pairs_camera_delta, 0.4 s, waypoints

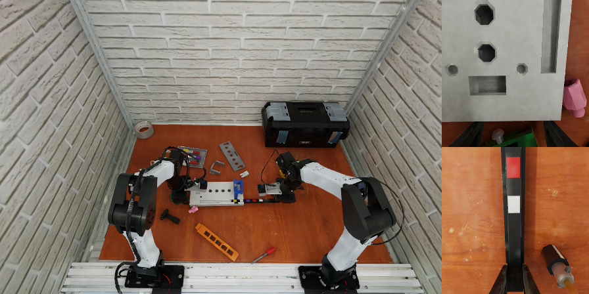R 241 223 923, -20 63 75, -1 -77 64, 16. L -146 214 945, 25 61 75, 2 77 -63, 64. Camera 895, 1 -62 -78

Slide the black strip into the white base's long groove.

R: position x=-1 y=+0 z=+0 rotation rx=+0.0 ry=-0.7 rz=+0.0 grip=-3 | L: position x=+36 y=-2 z=-3 rotation rx=+0.4 ry=+6.0 rz=-3.2 grip=+1
